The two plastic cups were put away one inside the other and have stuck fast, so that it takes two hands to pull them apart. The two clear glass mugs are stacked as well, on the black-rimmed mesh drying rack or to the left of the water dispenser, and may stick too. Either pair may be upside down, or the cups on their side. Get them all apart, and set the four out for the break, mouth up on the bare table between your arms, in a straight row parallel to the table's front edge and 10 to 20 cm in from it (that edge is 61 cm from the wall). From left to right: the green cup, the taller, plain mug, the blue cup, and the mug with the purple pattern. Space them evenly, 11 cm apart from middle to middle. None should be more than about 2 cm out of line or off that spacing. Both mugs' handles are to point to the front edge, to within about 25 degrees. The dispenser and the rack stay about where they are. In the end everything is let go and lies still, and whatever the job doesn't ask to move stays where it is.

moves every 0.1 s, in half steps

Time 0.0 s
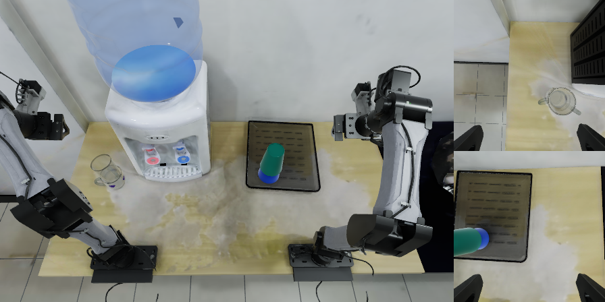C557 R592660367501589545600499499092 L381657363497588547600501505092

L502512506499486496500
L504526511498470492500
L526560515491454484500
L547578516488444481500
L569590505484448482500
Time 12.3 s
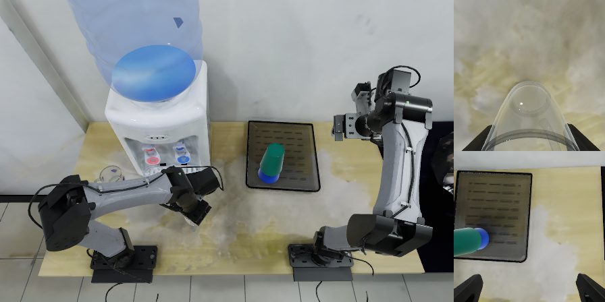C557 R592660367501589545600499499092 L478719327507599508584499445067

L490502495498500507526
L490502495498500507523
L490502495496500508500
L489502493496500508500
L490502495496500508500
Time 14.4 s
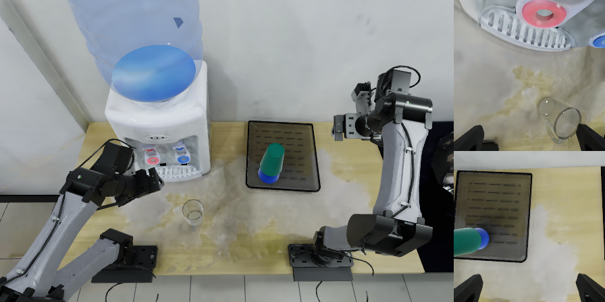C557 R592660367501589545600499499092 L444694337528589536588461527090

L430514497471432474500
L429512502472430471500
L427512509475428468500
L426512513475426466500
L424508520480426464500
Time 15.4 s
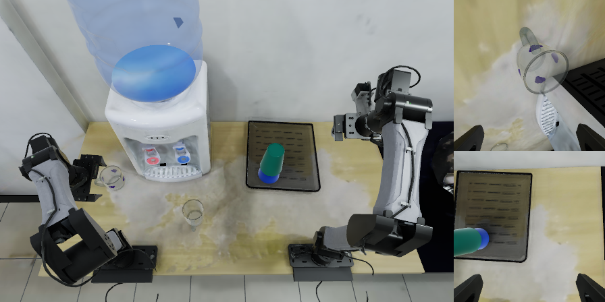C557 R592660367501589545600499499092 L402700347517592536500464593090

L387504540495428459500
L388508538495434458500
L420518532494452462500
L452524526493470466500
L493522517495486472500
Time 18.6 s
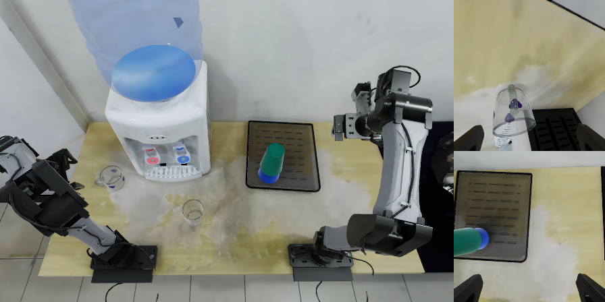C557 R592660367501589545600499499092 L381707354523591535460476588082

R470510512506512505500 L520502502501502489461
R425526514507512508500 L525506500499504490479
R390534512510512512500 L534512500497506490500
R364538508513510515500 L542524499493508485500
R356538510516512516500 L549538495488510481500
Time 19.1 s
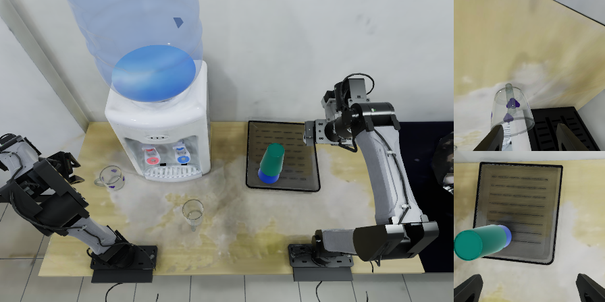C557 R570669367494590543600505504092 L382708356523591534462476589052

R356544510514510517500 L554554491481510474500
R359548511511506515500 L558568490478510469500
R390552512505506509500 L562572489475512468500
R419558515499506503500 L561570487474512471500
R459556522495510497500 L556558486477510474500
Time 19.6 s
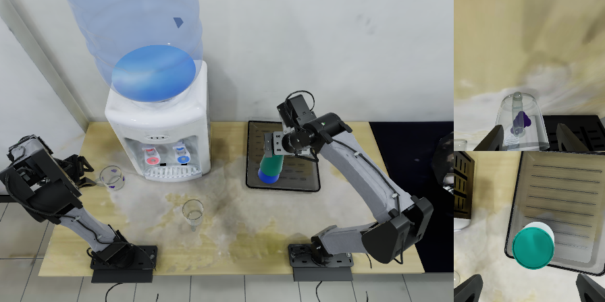C557 R544680365486590540599510510092 L388719357536591522467490594052

R484548522494510494500 L551548484479508475500
R499526517498510494500 L542532480483504480460
R502512512501506497500 L535522478486502481460
R502506508503506497500 L531512480489500485466
R502504508 L531510480489500485486
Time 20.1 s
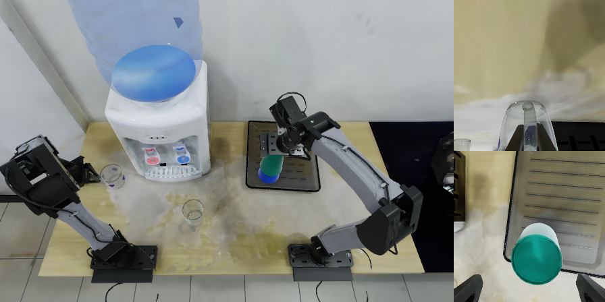C557 R543684367489592538599509506092 L390723358540590518470494595013

R502506506 L531510480489500485488
R502506506 L531510478489500485488
R502506506 L531510480489500485488
R502506506 L531510478489500485490
R502506506 L536506474486500483490
R502506506 L539500471484500482490
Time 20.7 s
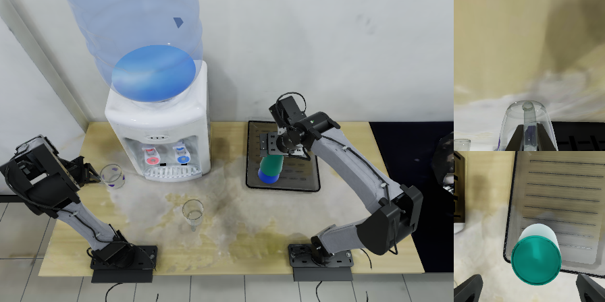C557 R543684367489592539599509506092 L390723358540590518470494595013

R501506504 L542478468483502480490
R503506503 L545456465483502478490
R503504501 L551430463492514482490
L556408465503524484490
L585398450517546488490
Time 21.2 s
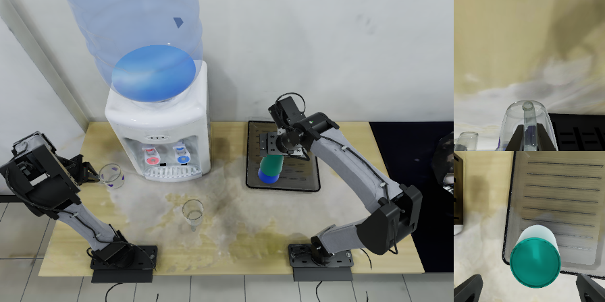C557 R543685368491591540600508505092 L392718356541590516476494597013

L610394436527562491490
L636406421531574492490
L652424405528580489490
L654438403524584490490
L647442409525584492490
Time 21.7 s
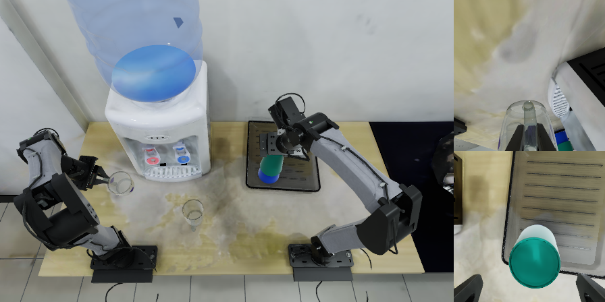C557 R543685368491591540600508505092 L410703347538591517523472593013

L640446413524584497490
L634452413523582499490
L626460416520578502490
L616468417517576507490
L605476420514572510490
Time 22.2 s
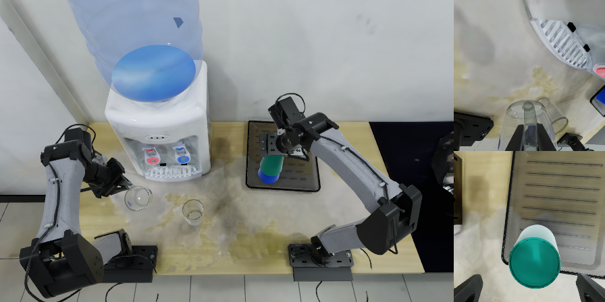C557 R543685368491591540600508505092 L432693338536591519571460558013

L591482425511568515490
L578488429509562516490
L565492435508554518490
L556492444510550518490
L550490453512548519490
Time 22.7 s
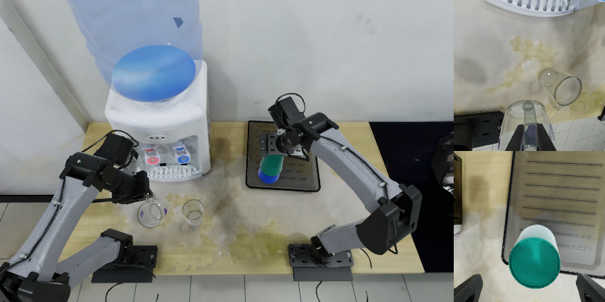C557 R543685368491591540600508505092 L449690328532594513593466512013

L548488460515550520490
L550482467521552521490
L557476474528558521490
L563476480528564523490
L568480483529570524490
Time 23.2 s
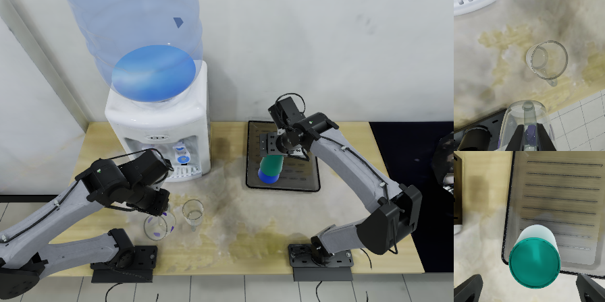C557 R543685368491591540600508505092 L462688319525596512591481463013

L571484486529574526490
L570486484531580524490
L571486486531584524490
L569484486531586524490
L572488488531588526490
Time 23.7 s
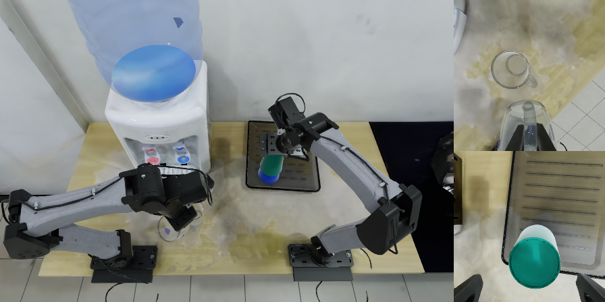C557 R543685368491591540600508505092 L478687314515598516560503420013

L570492488530590528490
L568494491530592528490
L567496493530594528490
L566500496531596530490
L566502498529596531490
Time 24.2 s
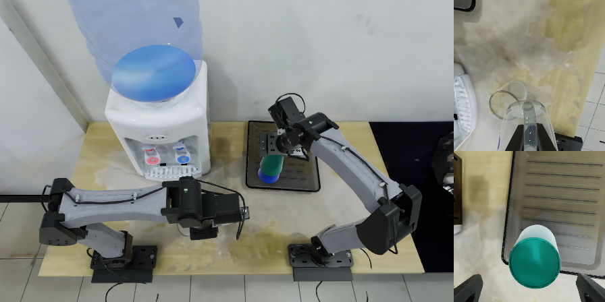C557 R543685368491591540600508505092 L494688310510597523505523403013

L569504499529596533490
L570508501529596533490
L568512503531598532490
L568516508531598532490
L569518512532598534490
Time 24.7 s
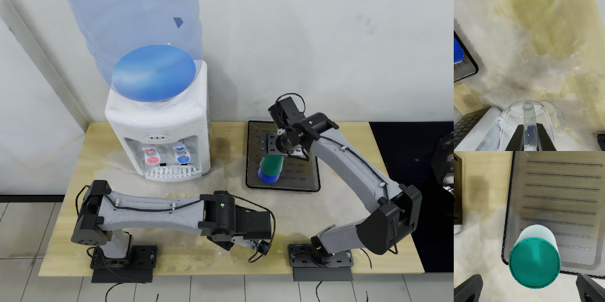C557 R543685368491591540600508505092 L509693309509594532448532421013

L574522514532598534490
L577526517532598534490
L577534524534598535490
L579538529534598535490
L572550536535590537490
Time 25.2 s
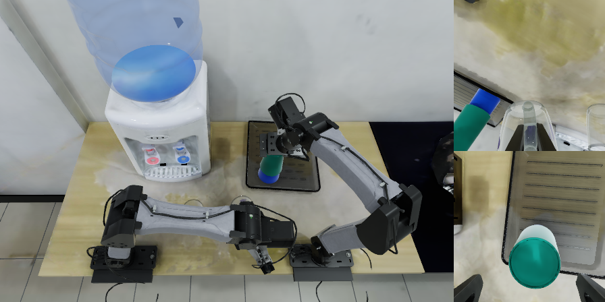C557 R543685368491591540600508505092 L524701311512591540409526468012

L567556539532582536490
L548562539525562534490
L532564536520544531490
L516548531514524525490
L507534527512514519490
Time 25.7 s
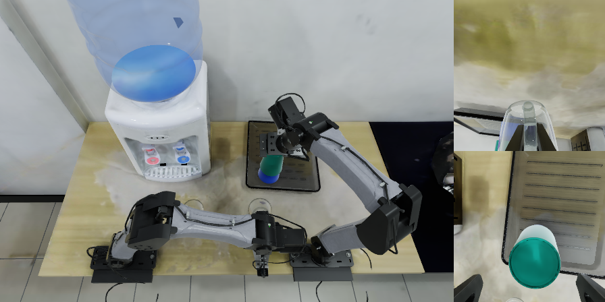C557 R543685368491591540600508505092 L532716314510589544401511501012

L501512523510506512490
L496500520509504508490
L494494521508502506490
L493494519508500506490
L492494519508500506490
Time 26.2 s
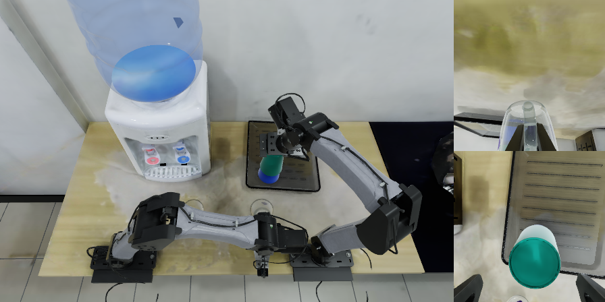C557 R543685368491591540600508505092 L533717314510589544401510503012

L492494519508500506490
L492494519508500506490
L492496519506500506490
L492496519506500506490
L492496519506500506490
L491494518506500506490
L491496518506500506490
L490496516506500506490
L490496514506500506490
L492496513506500506490
L492496513506500506490
L492496513506500506490
L489498512506500506490
L489498512504500507490
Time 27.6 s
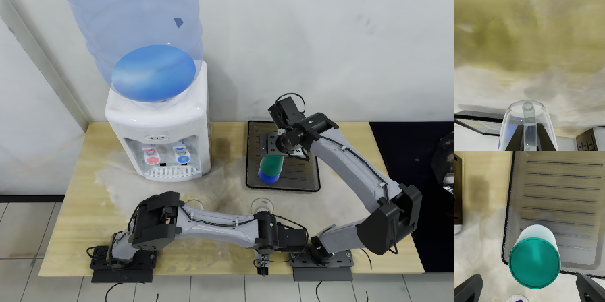C557 R543685368491591540600508505092 L533716315510588545401510504012

L489498512504500507490
L489498512504500507490
L489498512504500507490
L489498512504500507490
L489498512504498507490
L488498510504498507490
L490500507504500507490
L487504504502500508490
L484504503502500508490
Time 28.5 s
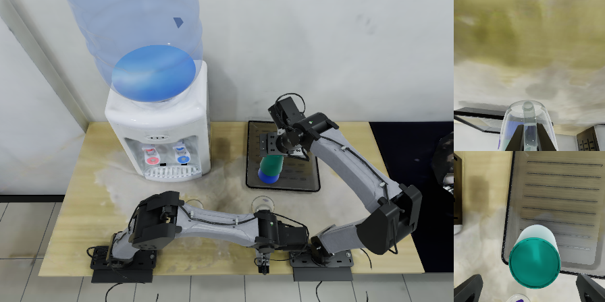C557 R543685368491591540600508505092 L534716316511588547401510504012

L486506502502500508490
R501500502 L473512496495500518490
L460518487486502530490
R504498505500502500500 L462524485481502533490
R504496507 L465528482477500534490
R507496508501504502500 L472532484481500531490
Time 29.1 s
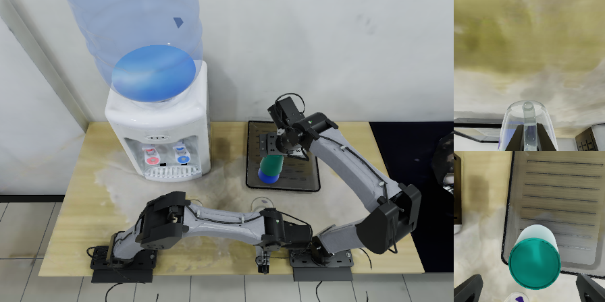C557 R543685368491592539600507505092 L533718316503591542400502504012

R509496510 L474536485485500526490
R508506512497504499500 L472534486488500523490
R504518513495504497500 L470528486490500522490
R503536516487504494500 L473520488491500518490
R504544518485504492500 L474512490492500515490
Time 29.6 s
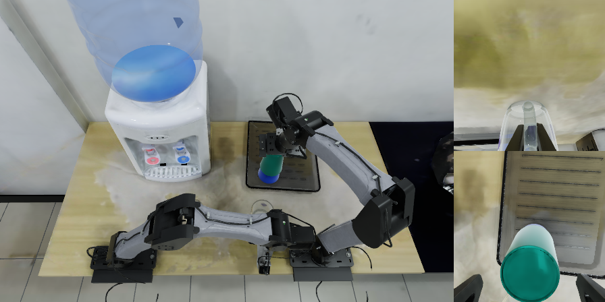C557 R544690369495594534600505502092 L533722315498592540400496504012

R504544520485504492500 L472510490492500513538
R504536518487504494500 L472508490492500513538
R502518514495502497500 L473504488492500513528
R500506513498502501500 L474498485493500511500
R501494510501502502460 L476474476493504504500
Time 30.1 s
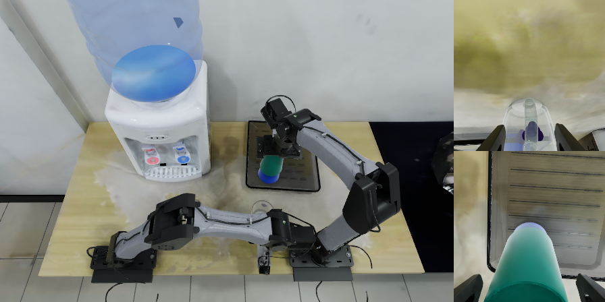C557 R545697371499596527600500501083 L533722316498592540400496504049

R501494508501502502460 L476452466493506498500
R501492508501502502460 L484422455493504485500
R500492506501502502460 L490394449491502473500
R501492504500502500460 L488392449492488461500
R503494501498502501460 L484408457489472451500
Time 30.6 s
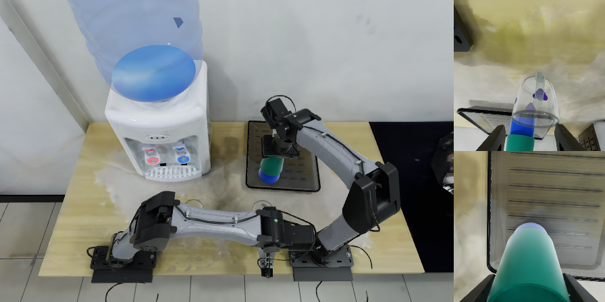C557 R545697371500596527600500501064 L535707312512591540401512503049

R507484496496502499490 L472440471485454446540
R510472491493502498490 L469458483481444441540
R503446495496504501490 L469462487479436435524
R497424497498506507490 L474458490478434429500
R480412496507512527490 L477454493474432426500
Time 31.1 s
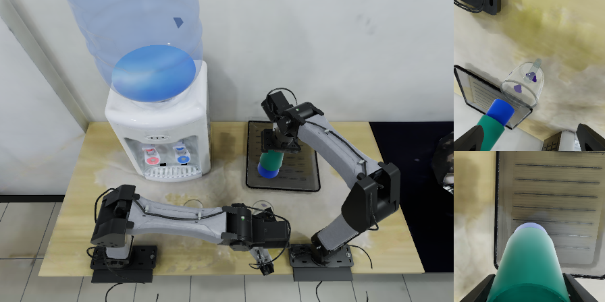C557 R543690373498595530600503499064 L526699311527587541414541470091

R465414490510518543490 L479454492471434423500
R459422465512522563490 L479456492469434422500
R454412449517526581490 L479456494467434422500
R451410438519524593490 L481456493462436422500
R443412440517522600490 L483454493460438420500
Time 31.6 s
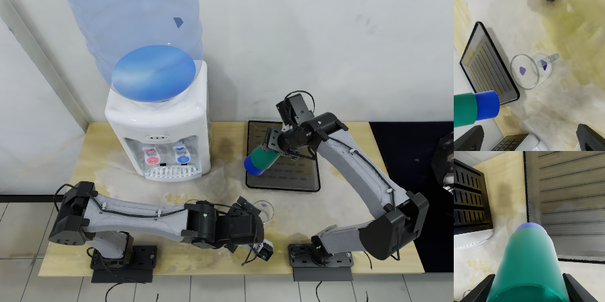C557 R539680365470587539592537486064 L519693313544578544455562436091

R435412447514514603490 L481456493458440421500
R431410448511508606490 L482456495456442420500
R430398445509500608490 L482456495453444418500
R430388438510492610490 L480456496453446418500
R433380433511482608490 L480454496450448417500
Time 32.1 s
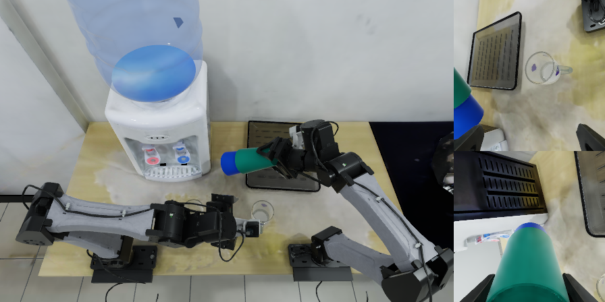C557 R530672352432558545555581480064 L512687315559566547507554416091

R435376428513472605490 L480452498448450416500
R442388430511468593490 L480452498446454416500
R450398430511464580490 L480452498444456415500
R460416439511466562490 L480454498444458415500
R469430449512470544490 L479454498442460416500
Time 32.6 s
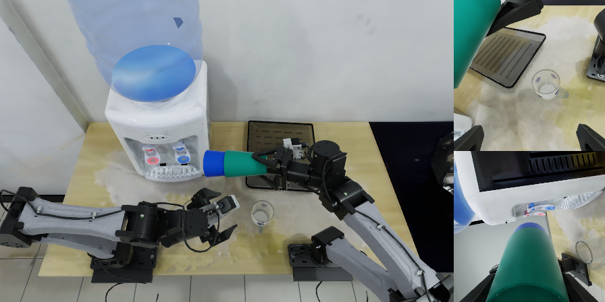C557 R522665343410523536517596480064 L505680316570551550548517414091

R479438461514476531490 L479454498439462414500
R486446469516482522490 L479452498439466414500
R492450475516486516490 L477454499439470413500
R495454477517488514490 L477454499437472413500
R495458478516490512490 L477454499437476413500
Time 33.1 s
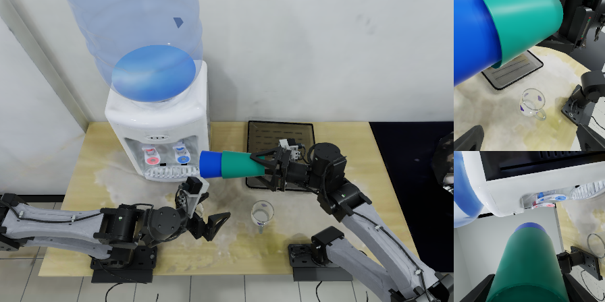C557 R521663341407517532511597480064 L499674318578534553562465430091

R495458478516490512490 L475452500435478414500
R497460478516490510490 L475454500435480414500
R498462480516490510490 L473456500435482414500
R498462480516490510490 L473458502435486414500
R498462480516490510490 L471460501435490414500
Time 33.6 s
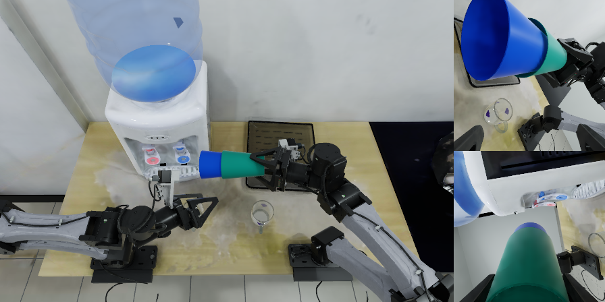C557 R521663341407517532511597480064 L492667320581516556544420460091

R498462480516490510490 L471458501434494412500
R498462480516490510490 L471456501436496411500
R497466484513492508490 L471458501436498411500
R499474490511494507490 L470458503437500413500
R498486494506498505490 L472464505441502420500
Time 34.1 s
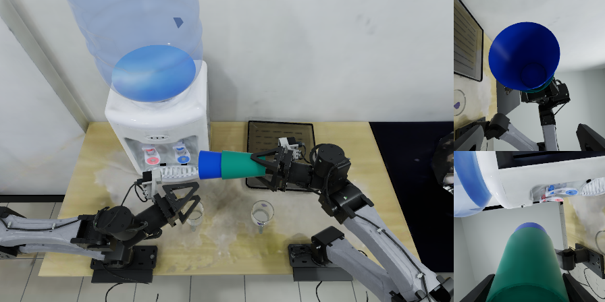C557 R520659339405512529508599486064 L486660321581497559500400495091

R499490496 L473466507447502427500
R499494498 L488478514463498449500
L500488521473494469500
L511494522484494484500
L520498517489496493500
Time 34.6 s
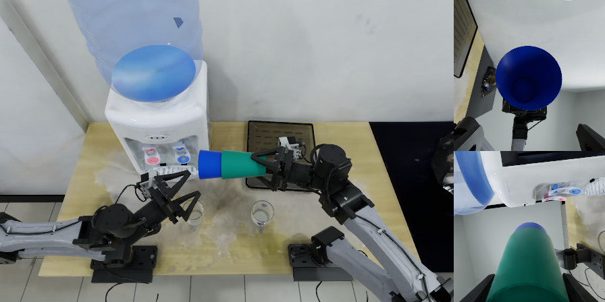C557 R520658339405510529507599487064 L484660326575494566482402512091

L516486505495500491500
L508472498498504486500
L503468495498506482500
L502470493498506482500
L502472493499506484500
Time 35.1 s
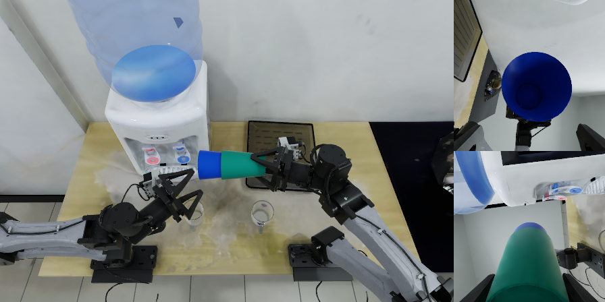C557 R520658338405510529507599487064 L485660327574496568483402513091

L503472491497506484500
L503474491498506486500
L503474491498508486500
L503478491498508486500
L505480490498508488500
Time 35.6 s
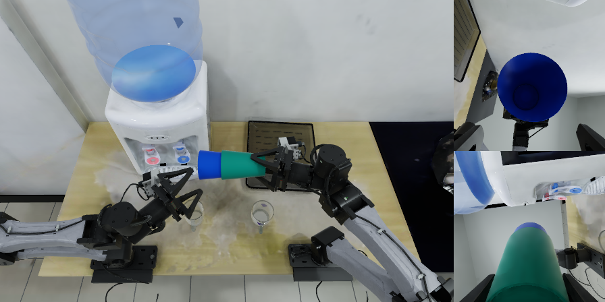C557 R520658338405510529507599487064 L485659328573496568482403513091

L505480490498508488500
L505480490498508488500
L505482490498508488500
L505480490500508487500
L505480490500508487500
L505480490500508487500
L505482490498508488500
L505482490500508487500
L505484490499508490500
L503486491499506490500
L503486491499506492500
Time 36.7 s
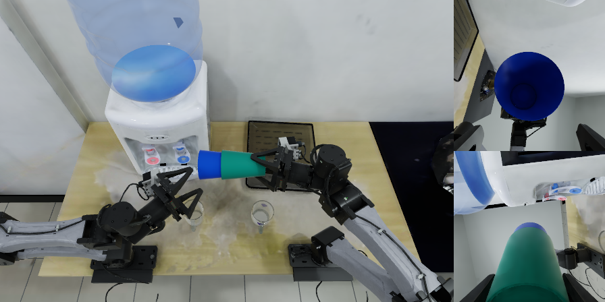C557 R520658338405510529507599487064 L485659328573495568481403513091

L503488491499506492500
L504488492499506492500
L504488492499508492500
L505488490499508492500
L506488492500506494500
R500498500 L506490494500504494500
L508490499499502498500
R500500500 L511492503500500500500
L514490506499500503500
L513490508499498504500
L518492517500494506500
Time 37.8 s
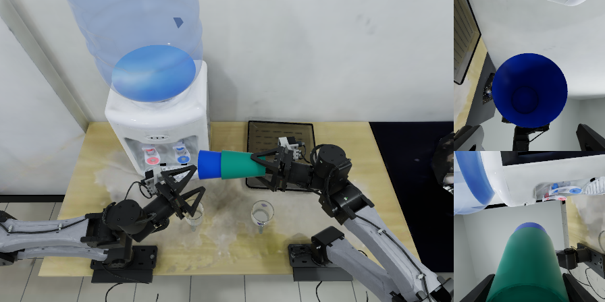C557 R520658338405510529507599487064 L487658329572497570484402513091

L524498524499492511500
L532502536499488515500
L537500543497486516500
L534496542498488513500
L531496538497490511500
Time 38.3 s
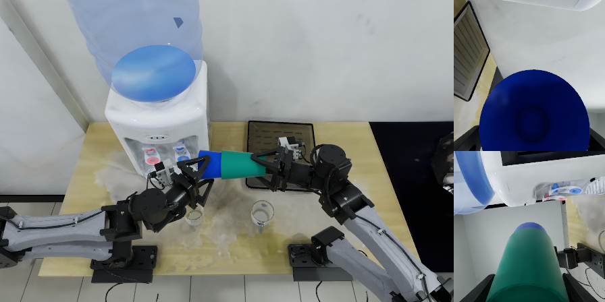C557 R520658338405510529507599487064 L494660338564507577495401514091

L521496525498494507500
L516496516
L508496504500500500460
L504494501499502498460
R500496500 L503498497499504498460
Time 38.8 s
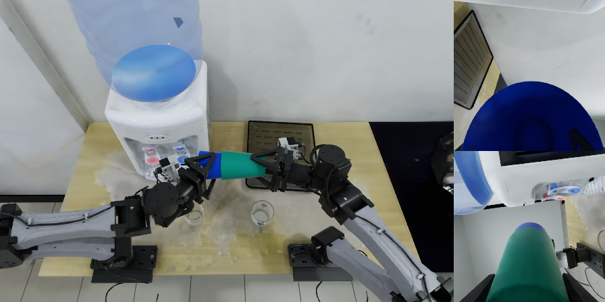C557 R520658338405511529507599486064 L496660341560510579498401514075

R500496500 L505496496499504498460
R500496500 L505496496499504498460
R500496500 L505496496
L505496496
R499494498 L505498496
R499494498504498501490 L505498496
R501490496515496501490 L501498496
R504486492525494500490 L497500497498504501490
R510484493542492501490 L491502497
R517482488559490502490 L482502497
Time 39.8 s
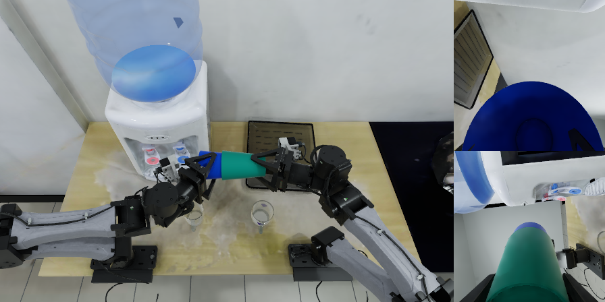C557 R521658338405509529506599490064 L497660341561510578499401514075

R523480486574488502490 L472502498
R527476485584488500490 L462504500
R530474488592492500490 L451506503
R532478490594494499490 L439512513496488499490
R529490486573492498490 L446520507497492503490
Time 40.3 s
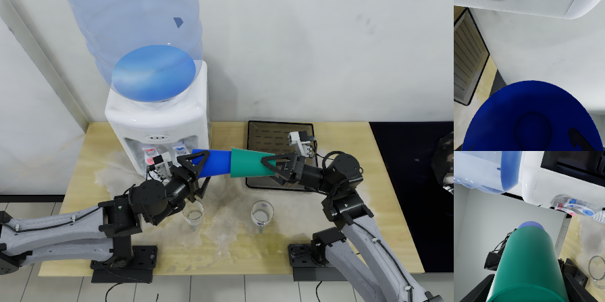C557 R527655338404495528504595531064 L492657340563508577496401513075

R524506484549488495490 L459532503496498508490
R527508487530488495490 L462538500495500510490
R529510486517490495490 L461538498495500510490
R536500507508504499490 L456548495495496518490
R540494525501516504490 L451562497494490527490
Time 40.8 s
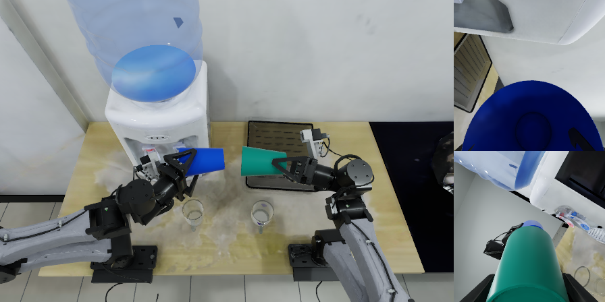C557 R533653339405490528505587549064 L484658342559509580497401514075

R542480547497528509490 L460586486492488549490
R543472562494536513490 L468604472493486565490
R529474552493528511490 L494612454496492579490
R523478545492522509490 L510606444498496587490
R515482533492516507490 L522592451504498591490
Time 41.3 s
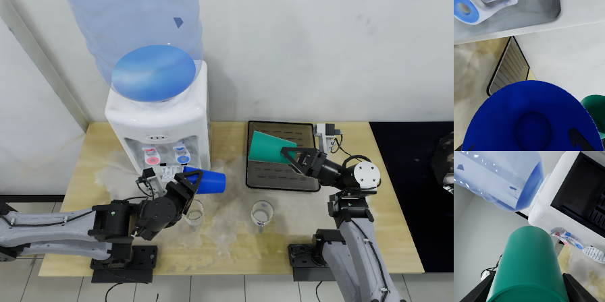C557 R538649345410485540508587549064 L486674333551534579536408517075

R512486525494512506490 L524580457508502592490
R510492520493510504490 L528564470513506593490
R508494518494508502490 L534550476515510594490
R507496517494506502490 L544528492517512587490
R507496517494506502490 L549512503518514582490
